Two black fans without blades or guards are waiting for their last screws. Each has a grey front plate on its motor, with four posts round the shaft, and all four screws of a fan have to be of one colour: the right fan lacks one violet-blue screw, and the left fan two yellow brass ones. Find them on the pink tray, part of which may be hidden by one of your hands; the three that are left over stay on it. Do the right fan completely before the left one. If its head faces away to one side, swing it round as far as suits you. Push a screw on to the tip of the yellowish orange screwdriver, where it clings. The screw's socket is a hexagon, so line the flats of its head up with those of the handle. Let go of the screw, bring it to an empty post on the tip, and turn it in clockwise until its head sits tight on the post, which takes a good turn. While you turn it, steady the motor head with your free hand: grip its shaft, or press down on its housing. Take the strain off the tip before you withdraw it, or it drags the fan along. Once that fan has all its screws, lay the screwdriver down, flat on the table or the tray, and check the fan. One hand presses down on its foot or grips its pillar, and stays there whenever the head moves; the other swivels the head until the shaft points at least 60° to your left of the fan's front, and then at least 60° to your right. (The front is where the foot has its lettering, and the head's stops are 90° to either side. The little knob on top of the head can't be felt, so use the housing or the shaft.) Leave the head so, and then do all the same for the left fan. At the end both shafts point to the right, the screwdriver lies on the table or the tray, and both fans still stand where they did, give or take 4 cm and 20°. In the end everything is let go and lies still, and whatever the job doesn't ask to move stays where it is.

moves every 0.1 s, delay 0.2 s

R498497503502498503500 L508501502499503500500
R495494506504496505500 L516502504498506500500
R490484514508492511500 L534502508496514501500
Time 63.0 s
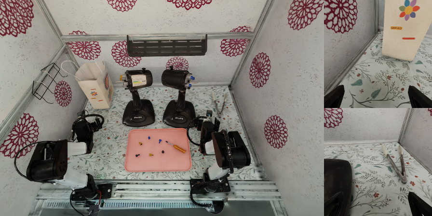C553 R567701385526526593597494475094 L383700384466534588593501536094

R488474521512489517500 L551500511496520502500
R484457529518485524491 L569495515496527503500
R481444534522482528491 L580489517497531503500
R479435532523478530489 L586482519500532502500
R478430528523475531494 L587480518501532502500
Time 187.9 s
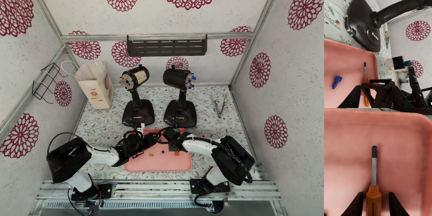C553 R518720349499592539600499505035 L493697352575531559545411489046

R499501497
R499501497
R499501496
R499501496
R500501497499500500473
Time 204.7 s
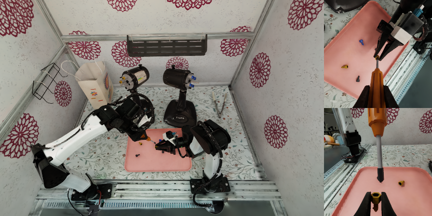C553 R488700337402507484484508598014 L478671336545589504560473425020

R503496500 L498501497
R502497501 L499501498
R502497501
R501497500
R500498500
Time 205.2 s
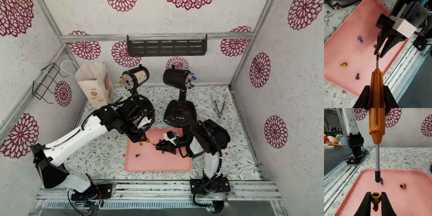C553 R489699336402506482483507598014 L477672335544590503559474424020

hold
hold
hold
L501501499
hold
L501502499500499500490
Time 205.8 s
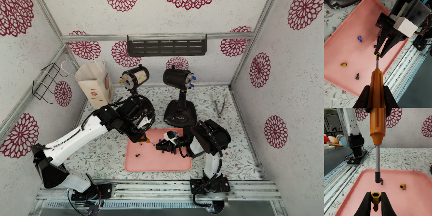C553 R489698336402506482482507598014 L477672335544590503559473424020

L502503499
L503504499
L505503500
L505504501
L505505501
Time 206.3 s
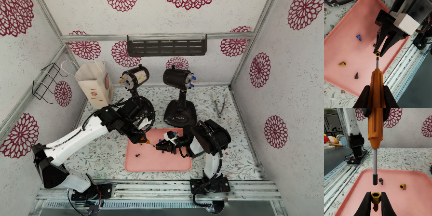C553 R489698336402506482482507598014 L477673334543590501559473424020

L504504502
L503501503
L503498503502498499490
L502498503
L501498503
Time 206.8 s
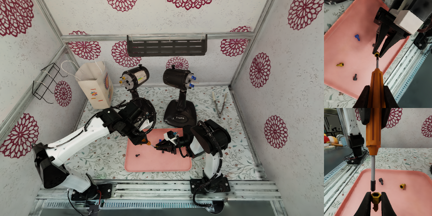C553 R489698336402506482482507598014 L478675333543590501559473424020

L501498503
L501498502
L500498502
L500499502
L499499501
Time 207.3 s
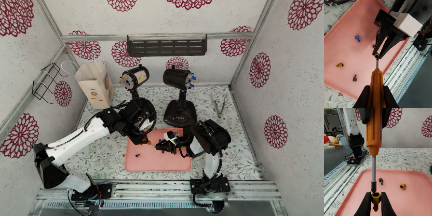C553 R489698336402506482482507598014 L478675334544590502560473424020

hold
hold
hold
hold
hold
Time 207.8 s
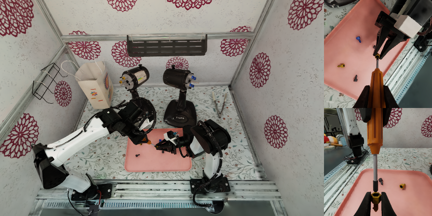C553 R489698336402506482483507598014 L478675334544590503560474425020

L501502500
L502503501
L502503501
L501503501
L501503500
L501503500
L501503500
L501503500
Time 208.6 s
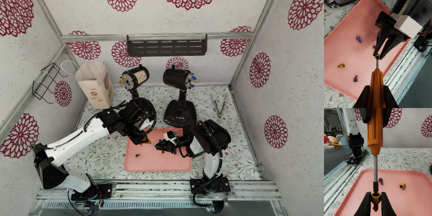C553 R489698336402506482483507598014 L479675334544590503560474424020

L501503501
L501503500
L501503501
L501503500
L501503500
L501503500
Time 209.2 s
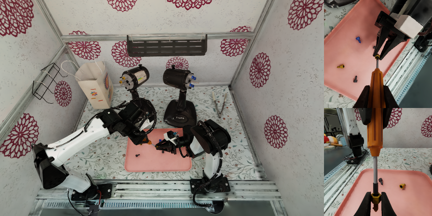C553 R489698336402506482483507598014 L479676334544590503560474424020

L501503500
L501503501
L501503501
L501503501
hold
hold
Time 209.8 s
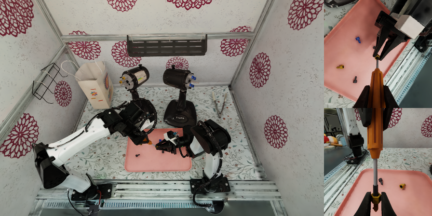C553 R489698336402506482483507598014 L479676334544590503560473424020

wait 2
L501501500
L502502500
R499495500503499502490 L502507499496494501490
R498491499506498503490 L502511499492488502490
R497487500508497504490 L502515498497502503490
R496484501510497505490 L502518497505519504490
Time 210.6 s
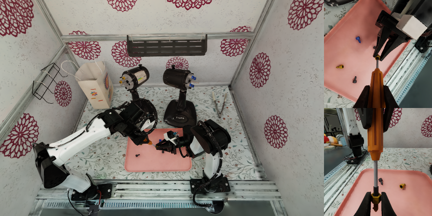C553 R489698336402506482483507598014 L479677334543590503562473426020

R496482502512497506490 L502519497505520505490
R496479502513497507490 L501520496502516505490
R496479502514497507490 L501519496496503505490
R496478502514497508490 L501518496492493504490
R496478501514497507490 L500516495489486504490
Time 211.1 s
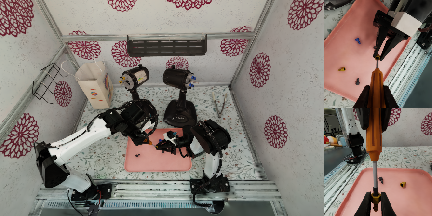C553 R489699336402507483483509598014 L480678334543590503555477420020

R496478501514496508490 L500516495487482504490
R496478501514496508490 L500516495489486504490
R496478501514496508490 L500516495492491504490
R496478501515497508490 L499515495497502504490
R496479501515497508490 L499516496501511504490
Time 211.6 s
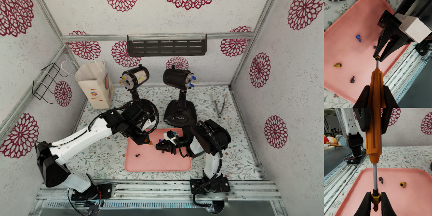C553 R489699337402507483484510598014 L480678335543590503566471430020

R497481500514497507490 L500517495500512504490
R497483500512497506490 L501519495498510505490
R499491500507499503490 L501515497498506503490
R501498501503501501490 L501510499498503502490
R502501500501501500490 L501507499498502501490
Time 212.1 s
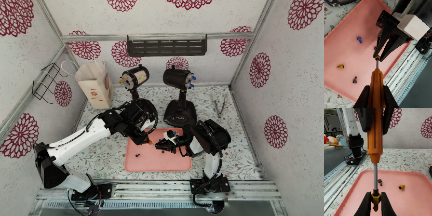C553 R489697337402505482482506598014 L479677335543590505562474426020

R503504500499501499490 L501503500499502500490
R503504500 L501503500
R503504500 L501504500
R503504500 L501504500
R503504500 L501504500
R503504499 L501504500
R502504499 L501504500
R502504498 L501504500
R502504498 L501504499
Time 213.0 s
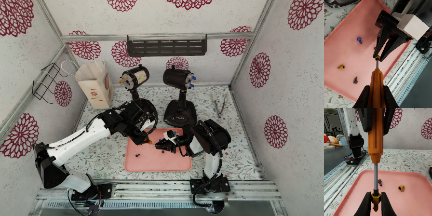C553 R489697337402505482482505598014 L479677335543590505561474425020

R502504498 L502503499
R501503498 L501503499
R501502498 L501502499
hold
hold
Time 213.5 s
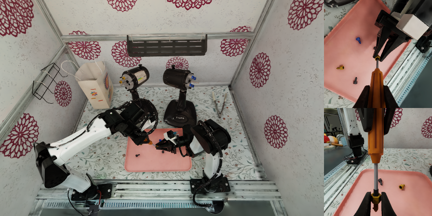C553 R489698337402506482482506598014 L480677335543590503560474424020

hold
hold
R500500501500501500519
R500500501500501500519
R500501501500501500516
R500506500496501498500 L499494500
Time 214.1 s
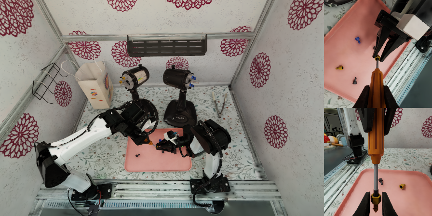C553 R489696337402505482482502598031 L480679335542591502560473425020

R500510500494501497500 L499491500502500498490
R500510500494501497500 L499491500502500498490
R505510499493500497500 L498490502502497497490
R510510498492499497500 L498488504501495496490
R517509499492499497500 L496487509499490494490
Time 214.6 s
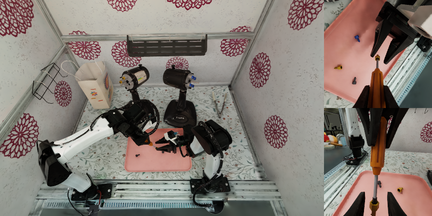C553 R489696337402505482482502598032 L480680334542591501560473425020

R524507499493498498500 L494488514497485492490
R523504498495498499500 L490487519495479490490
R519502496496498499500 L488486521494475488490
R513501496496497499500 L485483523492471486490
R510499498496498499500 L483481526491468484490
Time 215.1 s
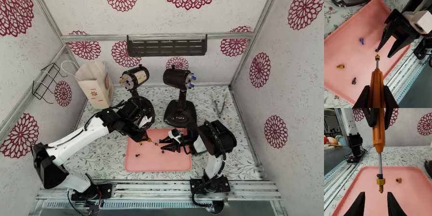C553 R495698339401506484485509598032 L478676339548588506568467435020

R502491505494501496500 L480478528489465481490
R495485509490504494500 L477477529488462479490
R480472518483510491505 L474475529487461476490
R469465527475517488505 L473473529487460474490
R457456535466524489506 L471472527487461472490
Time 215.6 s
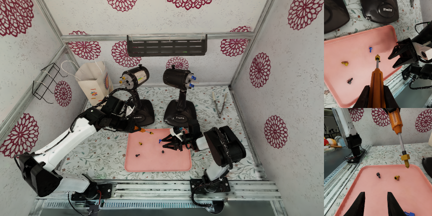C553 R497695341401509486488515598033 L468670349559579520580447473020

R452451543461531490500 L469471526487462471490
R452452546457536495505 L467470524487463469490
R454453547456540498500 L465469523487463468490
R460455546457542503500 L464469519488465467490
R464452545459542507500 L462468516489466465490
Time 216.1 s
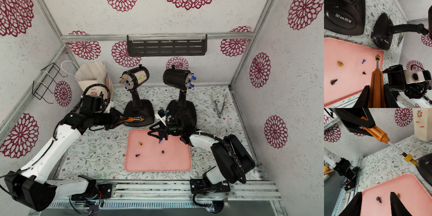C553 R478676351402518505514549586041 L453661359566563541560423522020

R469451544462542512500 L460468513490467464490
R472452543463542515505 L459468510490468463490
R475456543464541519507 L463471507491472465490
R478458542466540521500 L467474504493476467490
R481457542468539525500 L478482503495484475490
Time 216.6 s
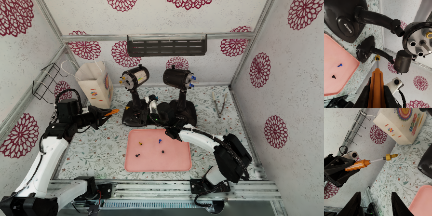C553 R461658364410520538536583542046 L434651363562544565508414551020

R482457541471539527500 L486487503497490482490
R481458538473537530500 L495490503499495489490
R481459535475536532500 L498493503500497494490
R485468533480529529500 L499494503501499497490
R489475532485523525500 L499494503
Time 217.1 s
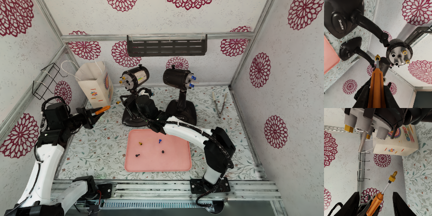C553 R449643376427517566517598493048 L426647363558535573477420556020

R497486533491514517500 L499494503
R500492532496508511500 L499495504
R504495533499505506500 L498495503
R505494535501503504500 L498496503
R503491528503502504500 L499498502
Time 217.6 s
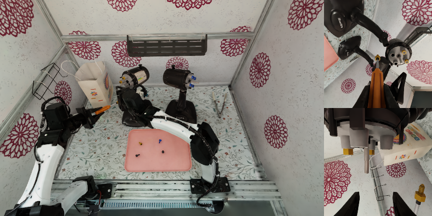C553 R444641388440516578492596474048 L426646364559533574475421556020

R502490519503500503500 L500499502
R501488511503500503500
R500484508504499504500
R500483506504500504500
R501484506504500503500
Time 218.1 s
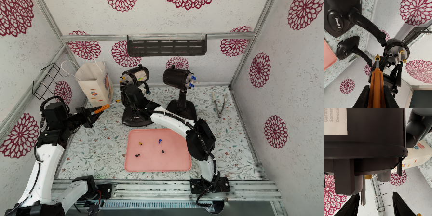C553 R445643395442517579491596473048 L426646364558533574475420555020

R500484505504500503500
R500485505504500503500
R500485505504500503500
R500485505504500503500
R500486504504500503500
R500489502504500502500
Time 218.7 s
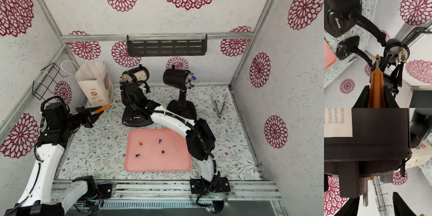C553 R445642396441516579490596473048 L426646364558533574475420555020

R499493501503500501500
R499496500
R500498500
hold
hold
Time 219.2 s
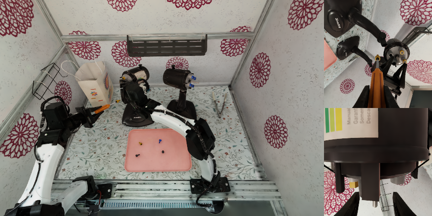C553 R445639397441513580488596476048 L426646364558533574475420555020

hold
hold
R499501499500501500472
R498501499500501500472
R497501498500501500465
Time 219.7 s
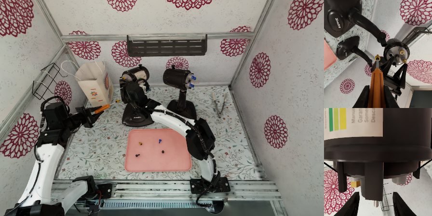C553 R445639397441512580488597477042 L426646364558533574475420555020

R497501498500500500480
R498500499500501500494
R499500499500501500494
R498500499500501500494
L501493503501497498490
L502487506501495496490
L505476510501493492490
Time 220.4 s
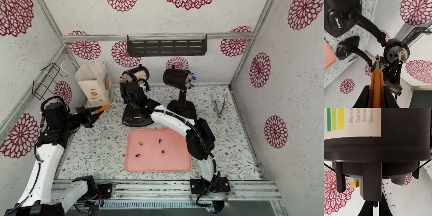C553 R445639397441512580488597477007 L426646364558533574474421555020

L509467513501491489490
L510473516502492490490
L510483518501494493490
L508496520501495496490
L508500521501497498490
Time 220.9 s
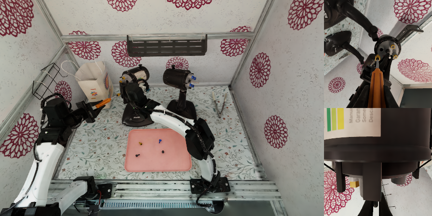C553 R445639397442512580488597477007 L430637368557526578464423552020

L508500519502498500490
L508500516
L505497511
L502494506503499500490
L499493504503498499490
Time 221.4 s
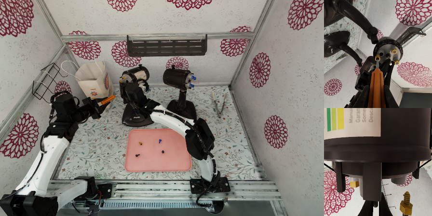C553 R445639397442512580488597477007 L434640374556528578463424554020

L500494503503499499490
L500495503
L500496503
L500498502
hold
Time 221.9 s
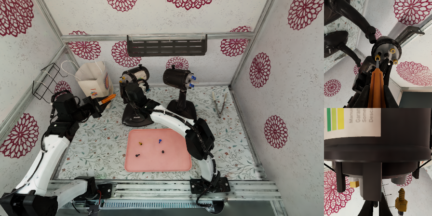C553 R445639397442512580488597477007 L434639374556526579463423552020

hold
L500502500
L500503500
L500503500
L500503500
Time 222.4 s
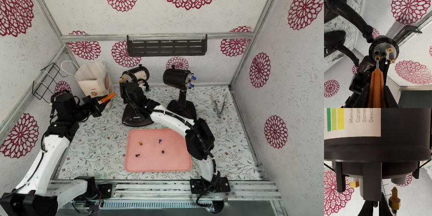C553 R445639397442512580488597477007 L434638375555525579462423551020

L500503500
L500503500
L500503500
L500503501
L500503503498501500490
L500502503
hold
L501497499
L501495498
L501495498
L502495498
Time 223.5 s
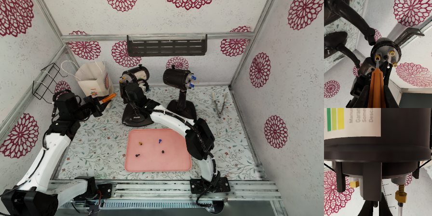C553 R445639397442512580488597477007 L434640376556527579462424553020

L502495499
L502496500
hold
hold
L502503501
L502503502
